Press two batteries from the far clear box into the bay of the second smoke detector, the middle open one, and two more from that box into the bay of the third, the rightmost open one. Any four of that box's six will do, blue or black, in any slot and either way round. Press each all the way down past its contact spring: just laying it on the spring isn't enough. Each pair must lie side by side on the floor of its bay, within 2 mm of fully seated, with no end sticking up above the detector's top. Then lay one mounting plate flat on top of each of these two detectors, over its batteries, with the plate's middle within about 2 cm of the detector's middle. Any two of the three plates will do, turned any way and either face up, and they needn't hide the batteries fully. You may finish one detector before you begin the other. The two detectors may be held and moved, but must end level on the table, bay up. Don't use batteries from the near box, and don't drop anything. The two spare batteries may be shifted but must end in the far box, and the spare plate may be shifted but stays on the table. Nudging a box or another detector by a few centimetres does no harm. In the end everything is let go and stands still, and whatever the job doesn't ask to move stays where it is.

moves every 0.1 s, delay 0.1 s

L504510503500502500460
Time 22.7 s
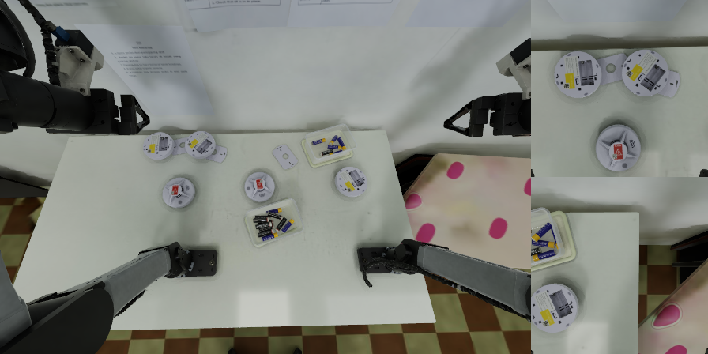C570 R604583312499590543600499505093 L427583311502587549600498499093

L508519507499505500460
L514530511499509500460
L517530514501512501473
L516526515503513501482
L517524517504516501495
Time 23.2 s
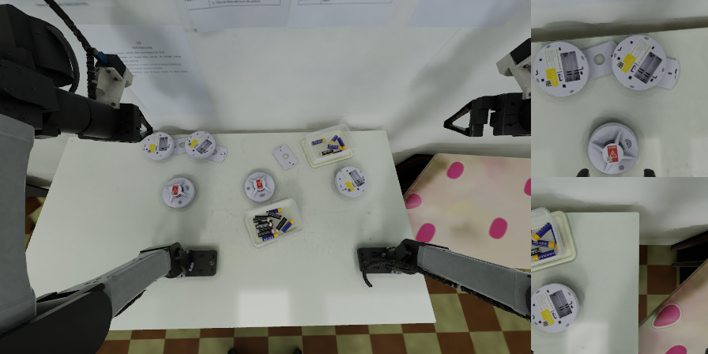C570 R604583312499590543600499505093 L431596313506591541600497492030

L518524519505518501500
L517521517504517500500
L518525518503519500500
L518529520502520500500
L517526517502518500500
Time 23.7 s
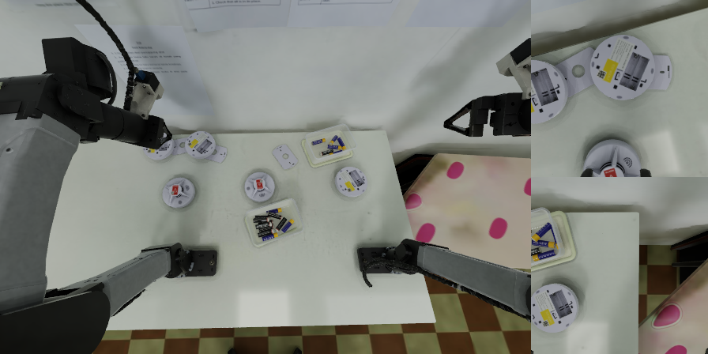C570 R604583312499590543600499505093 L436607317513591540596498473028

L518528517501518500500
L519528517502519500500
L518527516502518500500
L518531515501517499500
L516528514502515499500
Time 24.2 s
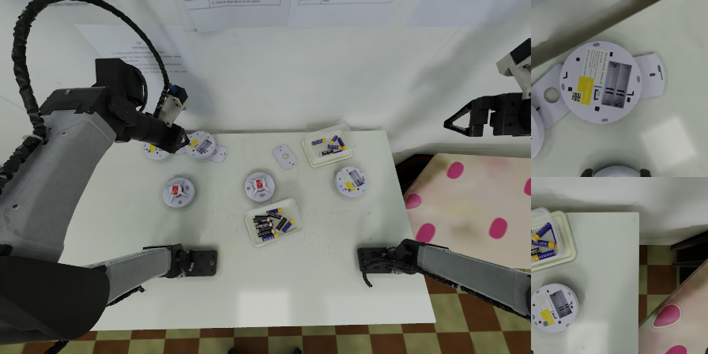C570 R604583312499590543600499505093 L442621322519592534589498454028

L515526513502514499500
L512517510502511499500
L510513508502509499500
L508512506502507499500
L508514504501506498500
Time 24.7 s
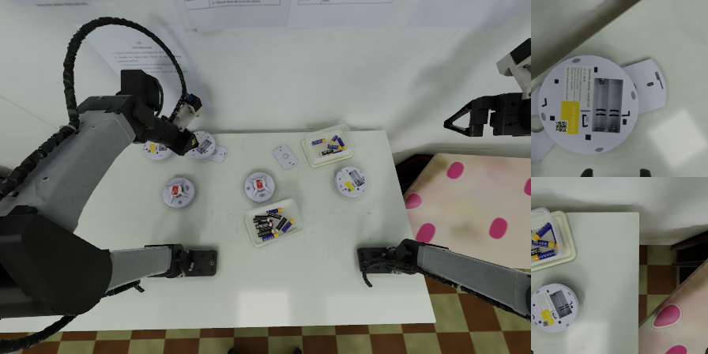C570 R604583312499590543600499505093 L445629325522592532583500444028

L508515502500506498500
L508512502500505498500
L507510502500504498500
L507509502500504498500
L506510501500503498500
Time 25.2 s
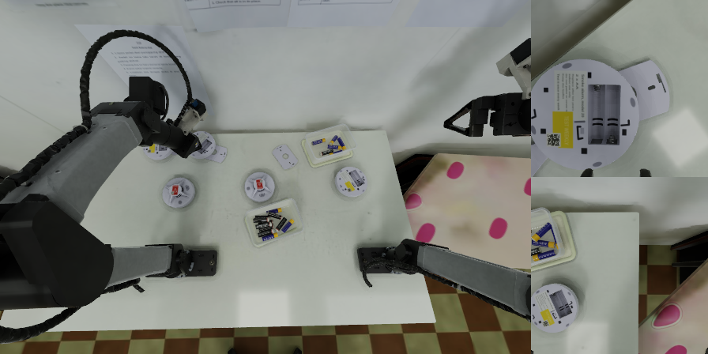C570 R604583312499590543600499505093 L445634326523592531581500441028

L506510500500503498500
L506508499499503498500
L506504500500503498500
L506502500500502498500
L506502500500502498500
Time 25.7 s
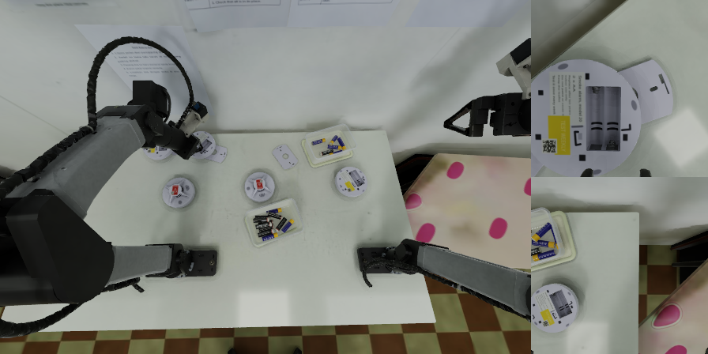C570 R604583312499590543600499505093 L445636326523592531580500440027

L506502499499502498500
L505502499499502498500
L505502499499502498500
L505502499499502498500
L505502498499502498500
L505502499499502498500
L505501499499502498500
L505502499499502498500
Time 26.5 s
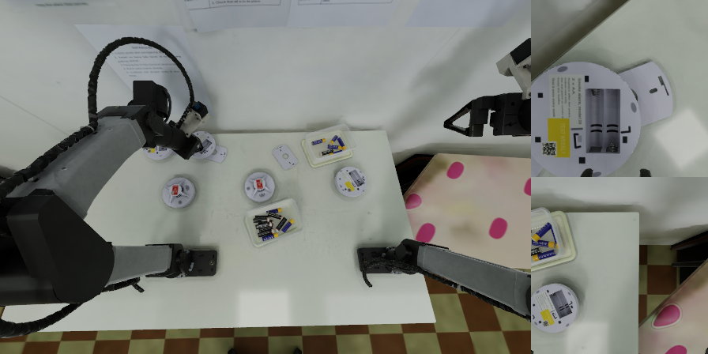C570 R604583312499590543600499505093 L446636326523592531580500440027

L504501499
L504501499
L504501499
L504501499
L504501499
L503501499
L502500499
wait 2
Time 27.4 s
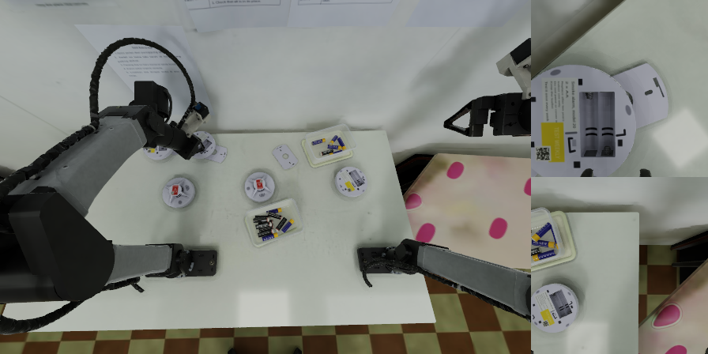C570 R604583312499590543600499505093 L446637326525592530579499439027

hold
L506508503
L510515507
L510515507
L506516507
L503514507501497500500
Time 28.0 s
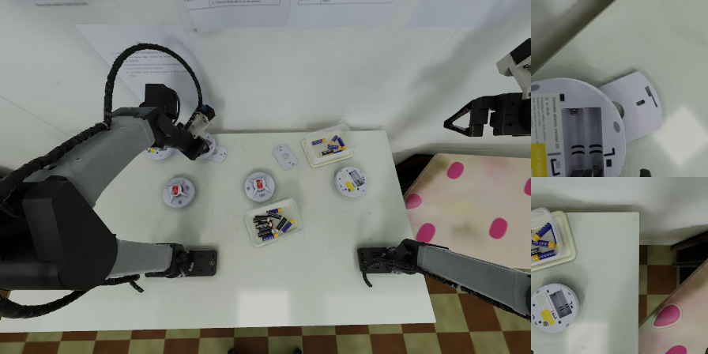C570 R604583312499590543600499505093 L450641327526592528577498436027

L502514507501497500500
L501511506501497501500
L500509505501497501500
L498508504502497501500
L497509503501497501500
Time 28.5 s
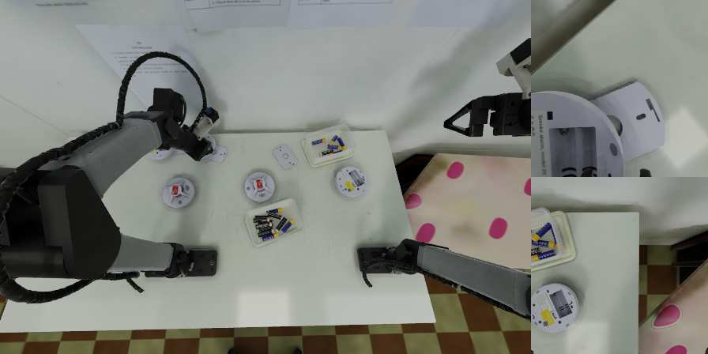C570 R604583312499590543600499505093 L451645328527592529577497437027

L497511502500497501500
L497510502500497501500
L497509502
L497506502
L497504502
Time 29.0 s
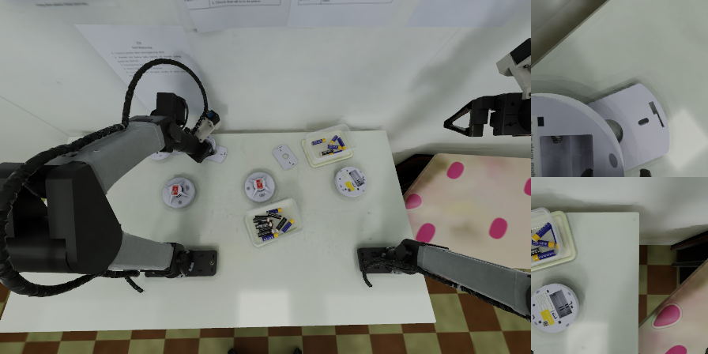C570 R604583312499590543600499505093 L451648328527592529578497437027

L497503502
L497503501
L497503500
L497503500
L497503500
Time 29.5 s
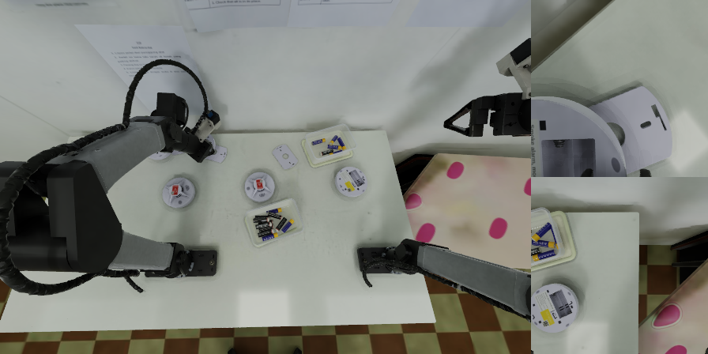C570 R604583312499590543600499505093 L451648329527592530578497437027

L497503500
L497502500
L497502500
L497502500
L497502500
L497503500
L497502500
L497502500
L498501501
L498501500
L498501500
L498501500
L498501500
L498501500
hold
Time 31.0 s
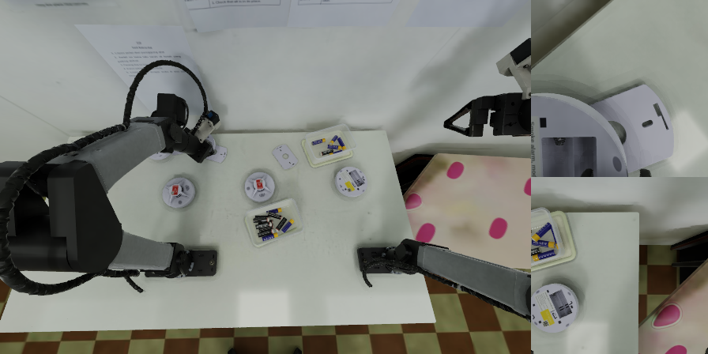C570 R604583312499590543600499505093 L451649329526592530579498438027

hold
hold
hold
hold
L500500500500500500473
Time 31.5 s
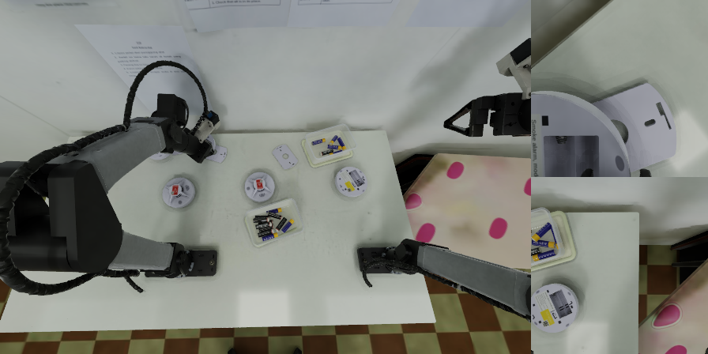C570 R604583312499590543600499505093 L451649329525592530579498439027

L500500500500500500473
L500500500500500500484
L500500500500500500484
L500500500500500500484
L500494500
L500488500
L500473500
L500458500
L515448499502496500490
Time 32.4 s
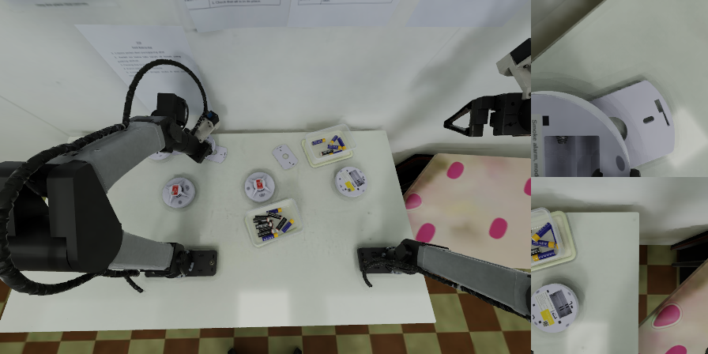C570 R604583312499590543600499505093 L451648328525593528579497439016

L531443496504493500490
L542457489503490500490
L543472487502487500490
L536484490501484500490
L534488492501481500490
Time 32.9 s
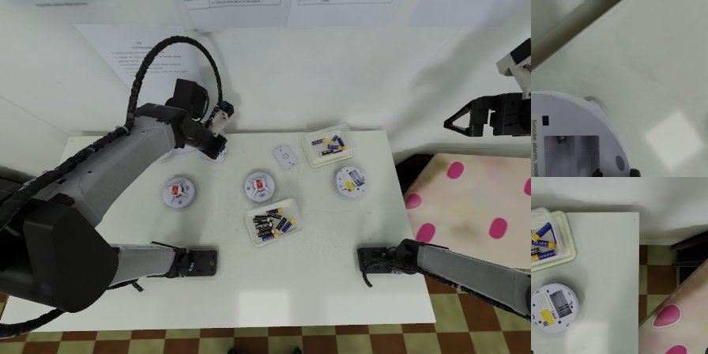C570 R604583312499590543600499505093 L466635325523593530582498443016

L533488493502480500490
L534488494504479499490
L535487496504479499490
L535487499505477499490
L536488501505477499490
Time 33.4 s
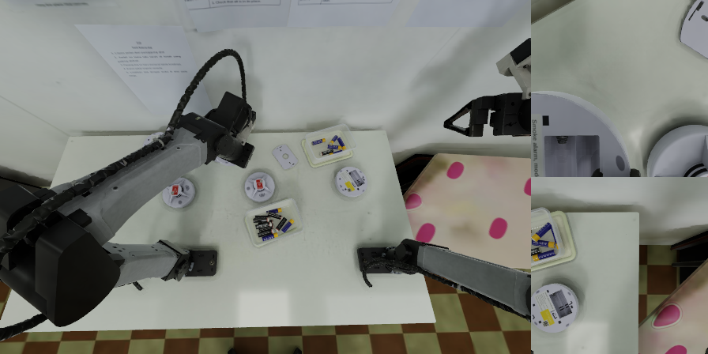C570 R604583312499590543600499505093 L482635318516594531590498457016

L537489501504477500490
L536491499503477500490
L534491499503477501490
L533491497503477501490
L533491496503477501490
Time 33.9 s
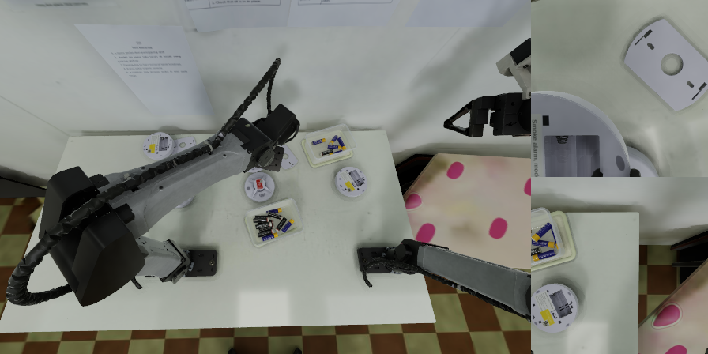C570 R604583312499590543600499505093 L501635315509593535597499477016

L532492496503477501490
L532492495503478502490
L531493494503479502490
L530493493503480503490
L529494492502481503490
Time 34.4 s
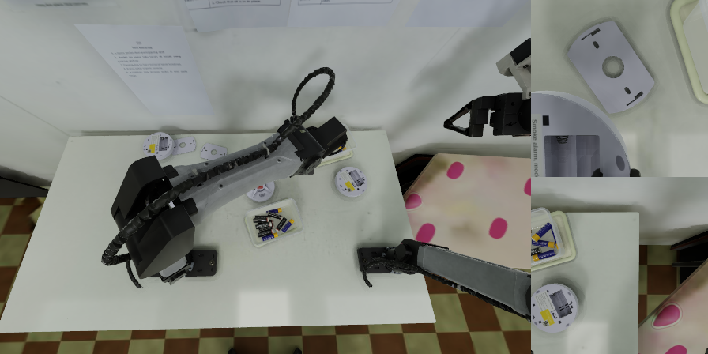C570 R604583312499590543600499505093 L519635311502593537600498498016

L528495492502482504490
L526497492502484504490
L520507493502485505490
L513514494502487506490
L504515496502490506490
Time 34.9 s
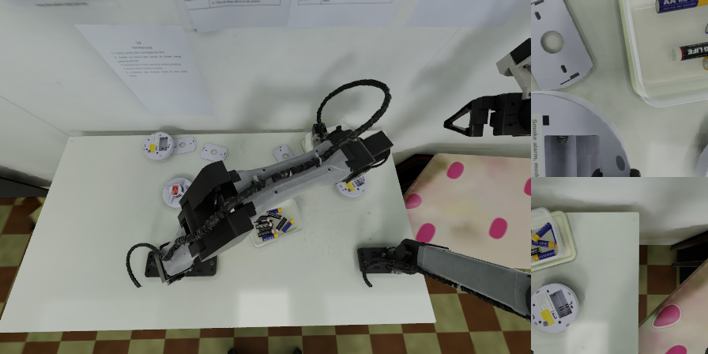C570 R604583312499590543600499505093 L537637307498593538599496515016

L496516499502493506490
L492512502502495504490
L492511505503497504490
L492510505503498504490
L493510505503499504490
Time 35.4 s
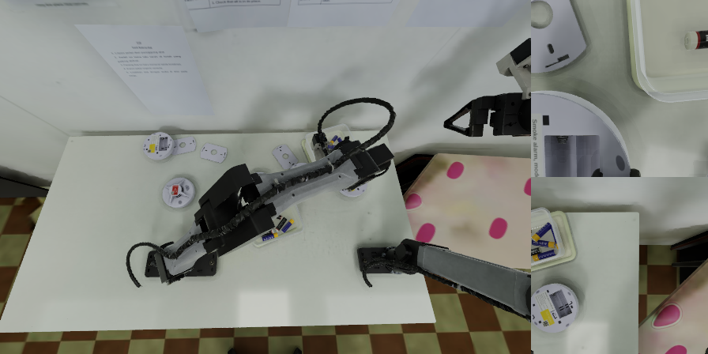C570 R604583312499590543600499505093 L538644305494593537598498522016

L493510505503499504490
L493510505503499504490
L493508505503499504490
L493508505503500504490
L493509505503500504490
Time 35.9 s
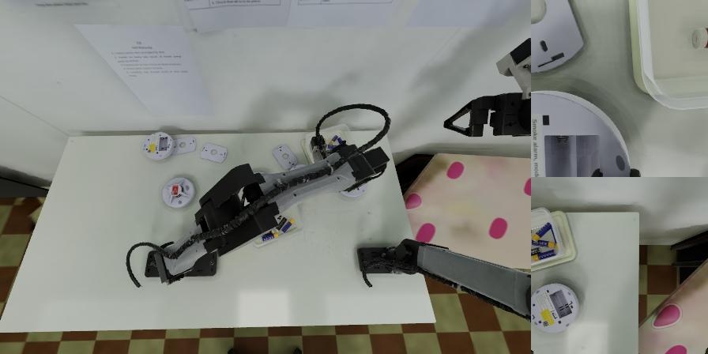C570 R604583312499590543600499505093 L538647305494593537597498522016

L492509504502500505490
L493505505502500505490
L493503505502500505490
L493501504502500504490
L493501505503500504490
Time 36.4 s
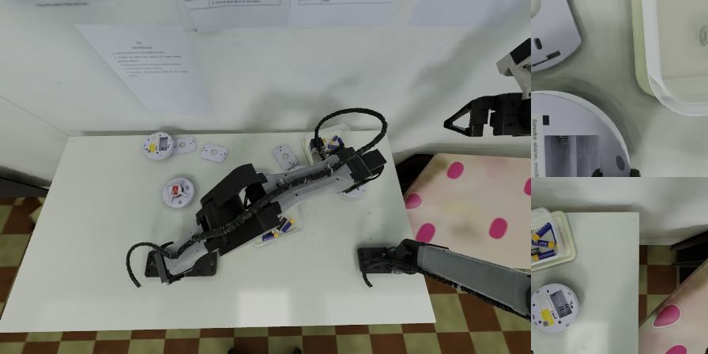C570 R604583312499590543600499505093 L538649305494593537597498522016

L493501504502500504490
L492501504502500505490
L492501504502500505490
L492501504502500505490
L493501504502500504490
L493501504502500504490
L493501504502500504490
L492501504502500505490
L492501504502500505490
L493501503502500504490
L493501503502500504490
L493501503502500504490
L493501503501500504490
L493501503501500504490
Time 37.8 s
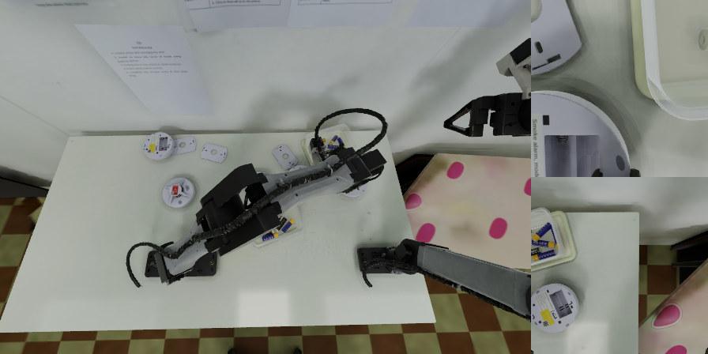C570 R604583312499590543600499505093 L538649306493592538597498522016

L493501502501500504490
L494501502501500504490
L494501502501500504490
L493501502501500504490
L493501502501500504490
L493501502501500504490
L493501502501500504490
L493501502501500504514
L494501502501500504512
L495501501501500503510
L497501500
L498501500
L498501500
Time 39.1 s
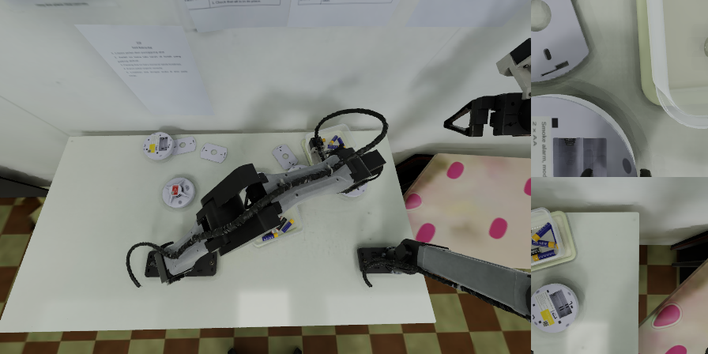C570 R604583312499590543600499505093 L537649307491591540597500523028

L498489499
L499476499
R491507504499504500460 L501465498498498495500
R482515507499508500460 L504457497499496488500
R473523511497514499460 L504463491498495482500
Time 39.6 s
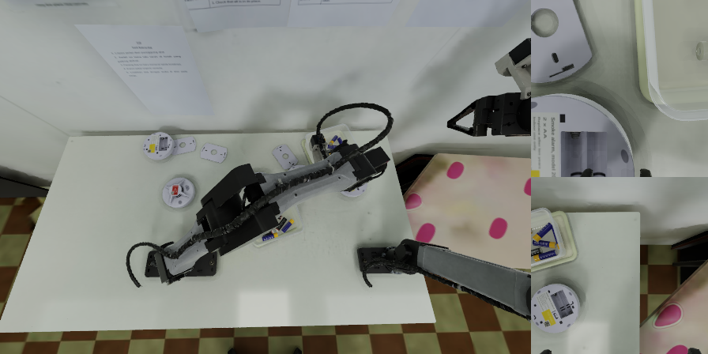C570 R602584312499591542600499504064 L537646307491591540597500523028

R473525513498520499470 L507463487498494477500
R482517513500521498479 L511466490499494477500
R485519516500526498494 L518471491499494473472
R484522517498529498500 L521476489500494471472
R480525517497530498500 L521478486500494468490
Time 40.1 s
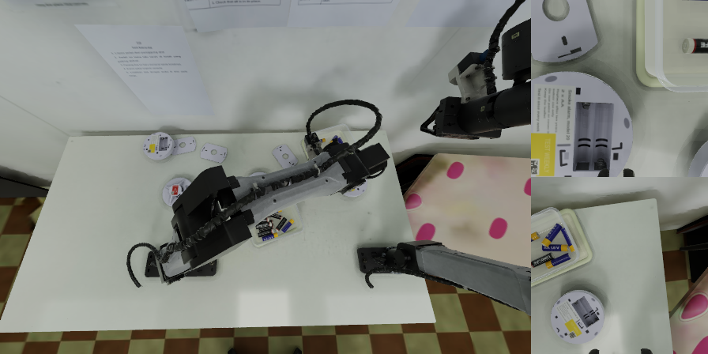C570 R589593315506593536599498489024 L536639303503592538594484529005

R480526516497532499500 L525473487501493465500
R481523514498533498500 L530470488503494462500
R481520513499533499500 L533469487504495461500
R481517513499533499500 L533470486505496461500
R482516511499533499500 L534469487506497461500
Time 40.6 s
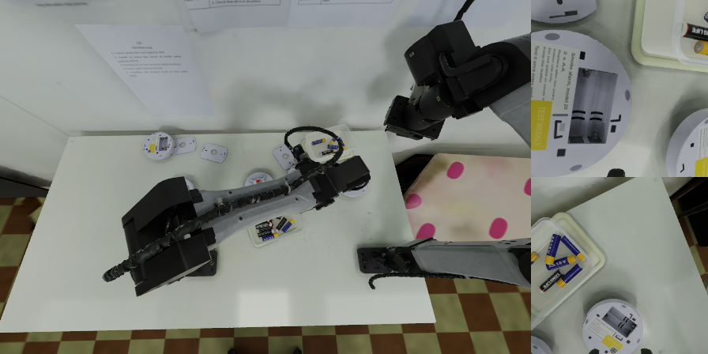C570 R578604321516595525591495458024 L536640297525587542583458537000

R482517510498532499500 L535466488508497461500
R481518508497531499500 L536463488509498461500
R479519507497531499500 L536460488511498460500
R478520506496531499500 L534458488512498460500
R476523505496530499500 L533456489512498463500
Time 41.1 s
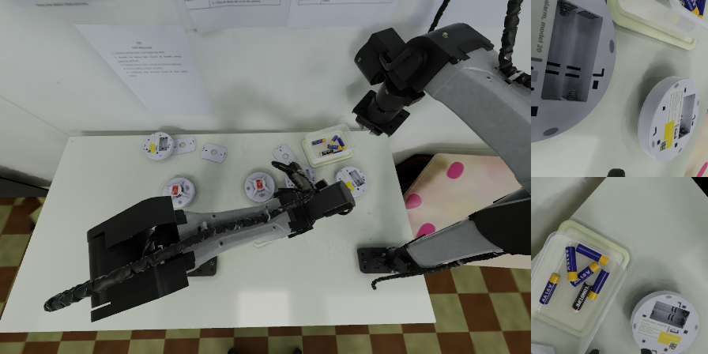C570 R567612327521597515571495430024 L542641290549572549565432535000

R475525505495530500500 L532453490511498466500
R475528503495528500500 L527453496509498472500
R477528501495525501500 L520458500506498479500
R482526498495521500500 L514465502504499484500
R489523496495516500500 L511471501503500488500
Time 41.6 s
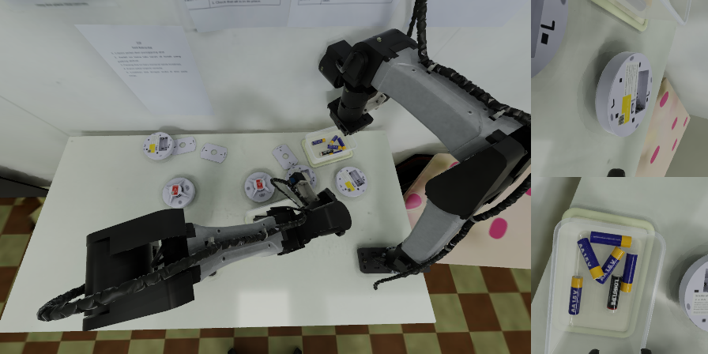C570 R556623332522597505545494411024 L548636287562554556547417529000

R494520495496512499500 L509474499502501489500
R497518495497509499500 L509477498501501490500
R498517495497506498500 L508477498501502491500
R499519494496504498500 L508478498501502491500
R500519494496503497500 L508478498501502491500
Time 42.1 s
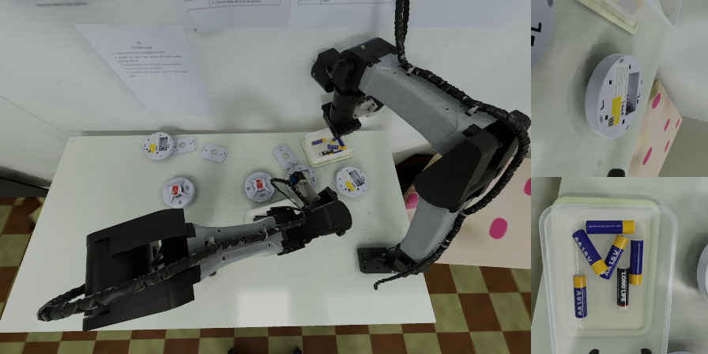C570 R553629333520598501534495406024 L548635288563552557544415529000

R500519493496502497500 L508478498501502491500
R501518493496501497500 L508478498501502492500
R501518493496500497500 L508479498501502492500
R501515493496500497500 L508479498501502492500
R502512494496500497500 L508479498501502492500
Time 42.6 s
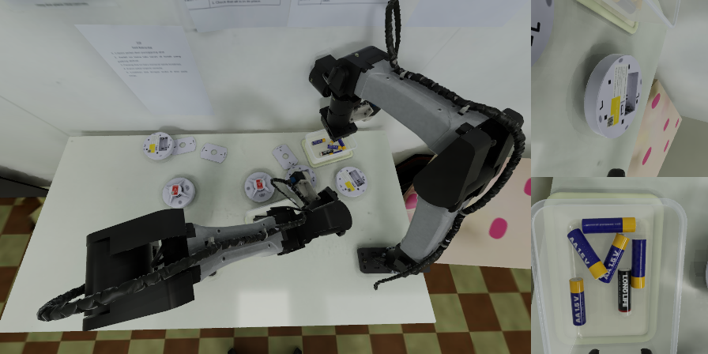C570 R553633333520598501532494405024 L548635288563552558544415529000

R502509493496500497500 L508478498501502492500
R502509493496500497500 L508478498501502492500
R503509492495500496500 L507479498501502492500
R503509492495500496500 L507479498501502492500
R503509491495500496500 L507480497501502492500
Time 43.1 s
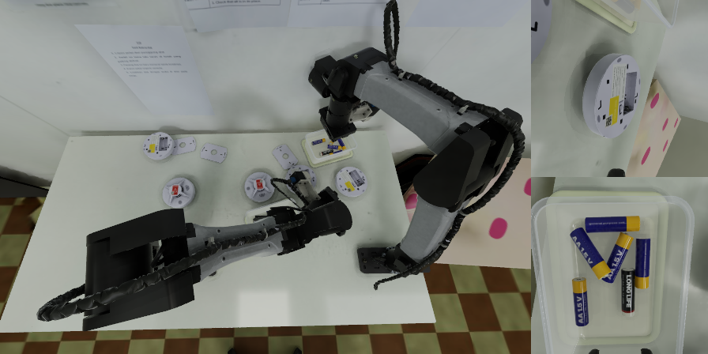C570 R552633333519598502532495405024 L549635288563552558543415529000

R503508491495500496500 L506481497501502493500
R503507491495500496500 L506481497501502493500
R503507492495500496500 L506482497501502493500
R503508492495500496500 L506482497501502493500
R503507492495500496500 L506482497501502494500
R503507492496500497500 L505483497501502494500
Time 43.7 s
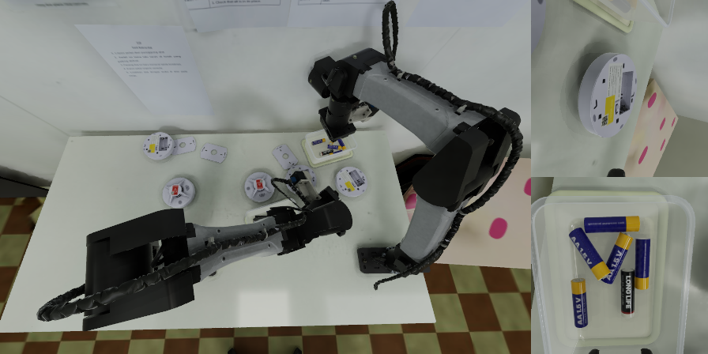C570 R553634333519598501532495405024 L549634288564551558542414529000

R503506492496500497500 L505483497501502494500
R503506492496500497500 L505483497501502494500
R503506491496500497500 L505483497501502494500
R503506491496500496500 L505483497501502494500
R503506491496500496500 L505484497501502494500
R503505492496500497500 L504489497500502496500
R504505492496500497500 L503495498
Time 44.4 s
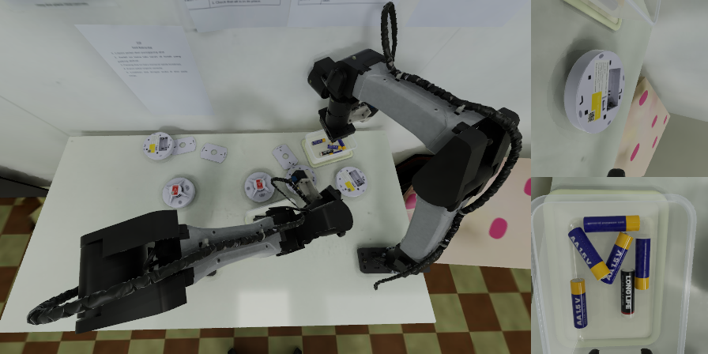C570 R552634333519598501532495405024 L550630288566547558539412527000

R504505492496500497500 L502499498
R504505492496500496500 L502500498
R504505492496500496500 L502500498
R504505492496500496500 L502500498
R504505492496500497500 L502500498
R504505492496500496500 L501500498
R505514488496501497500
R506524485496501497500
R506533486496501497500
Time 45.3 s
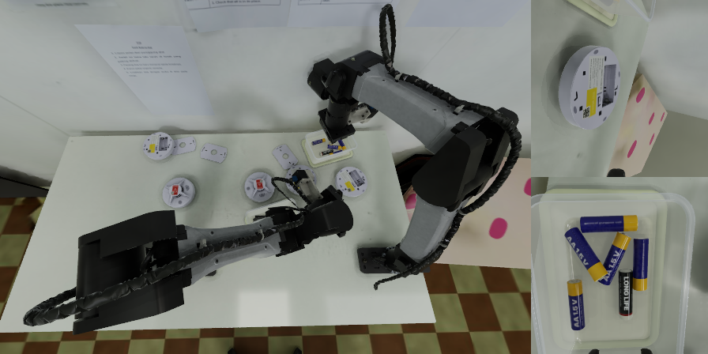C570 R553636332520598499532492405024 L550630287567547557538412527000

R502531493
R498519500
R498519501
R498519501
R500518498
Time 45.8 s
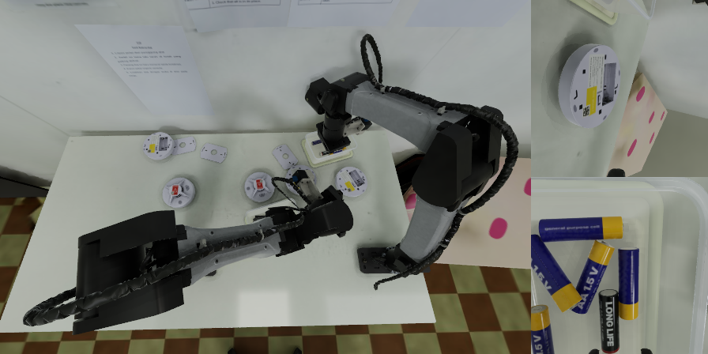C570 R554646329521598497531491405024 L550630287568547557538412527000

R500517498
R501517497
R501515496
R502515495498500498500
R502515495
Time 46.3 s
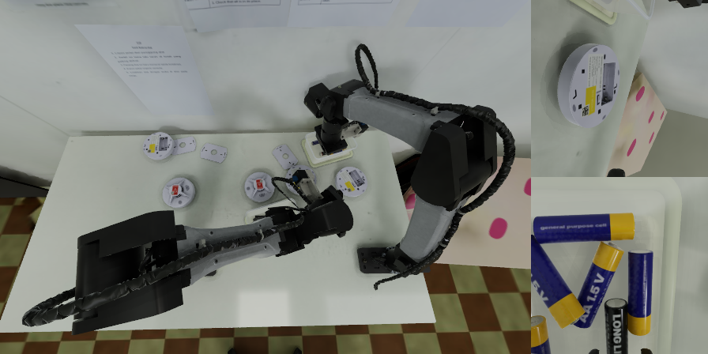C570 R554651330520598499531493405024 L550630287568547557538412527000

R502515495498500498500
R502515495498500498500
R502515495497500498500
R502515494497500497500
R502512494497500497500
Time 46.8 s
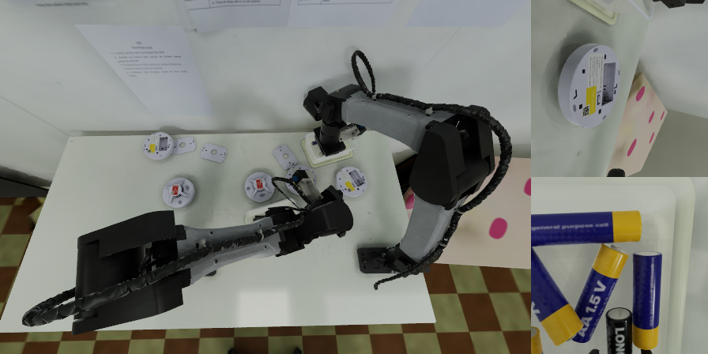C570 R554654330520598500531493405024 L550630287568547557538412527000

R502510493497500497500
R503507494497500498500
R503507494497500498500
R503507493497500498500
R503507493497500498500
R503507493497500497500
R504507493497500497500
R504507493497500498500
R503507493497500498500
R503507493497500498500
R503507493497500498500
R503507493497500497500
R503507493497500497500
R503506494497500498500
R504506494497500498500
R503506494497500498500
R503506493497500498500
R503506494497500498500
R503506494497500498500
R503506494497500498500
R503506493497500498500
R503506493497500498500
R503506494497500498500
R503506494497500498500
R503506494497500498476
R503506494497500498476
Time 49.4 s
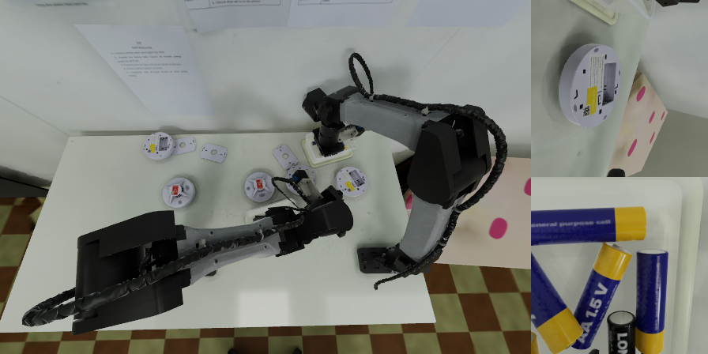C570 R553655331520598500531494405018 L550630287568547557538412527000

R504506492497500497487
R504506492497500497487
R504506493497500498487
R504506493497500498490
R504506492496499498490
R504506493496499498490
R504506492496499498490
R504506493497500498490
R504506493497500498490
R504506493496499498490
R504506493496499498490
R503496495496499498490
R501486498497500498490
R501474498497500498490
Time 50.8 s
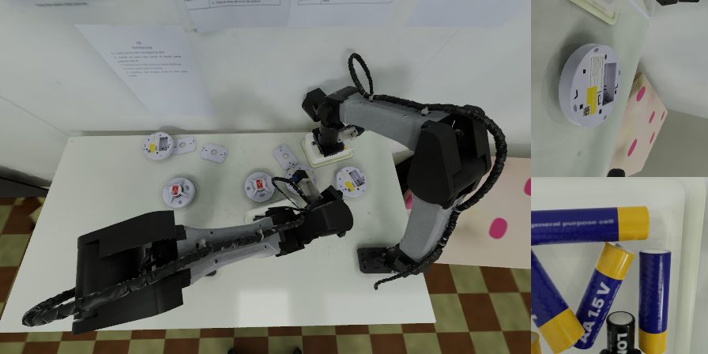C570 R553655331520598500531494405013 L550630287568547557538412527000

R500463501
R499445503
R499432502
R502432497501493499490
R506439491501487498490
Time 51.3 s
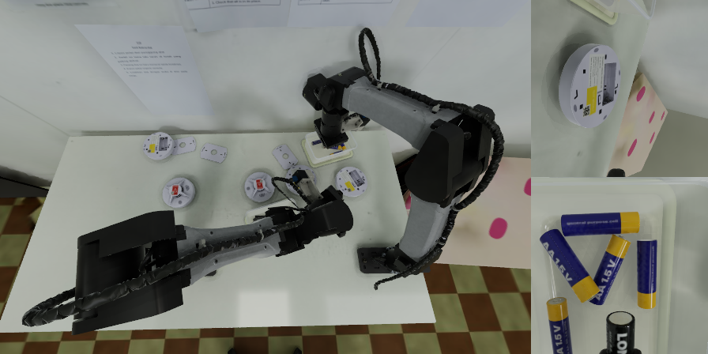C570 R552642332522598498531491405013 L550630287568547557538412527000

R512455482501480497490
R515462482503475497490
R517470484506473497490
R515477489508472498490
R511482495510471499490
